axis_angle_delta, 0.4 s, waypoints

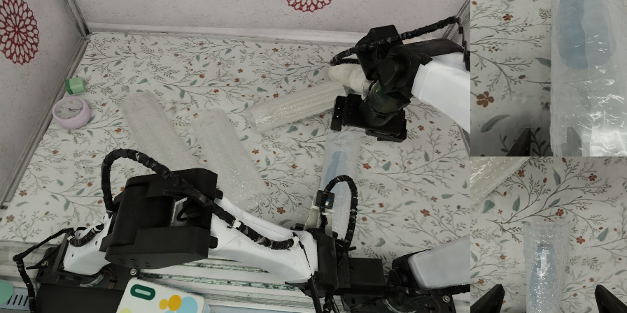R 296 -224 147, 23 -2 -97, -15 -99 -1, 88. L 114 -143 24, 67 -14 -72, -17 -98 3, 35. Camera -121 3 692, 52 4 -85, 8 -100 0

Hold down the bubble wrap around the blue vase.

right position: -0.2 -0.1 -0.4; rotation: -0.29 0.96 0.03 1.7; gripper: 8.8
left position: 0.0 -0.4 0.2; rotation: -0.90 0.43 0.01 0.8; gripper: 3.5
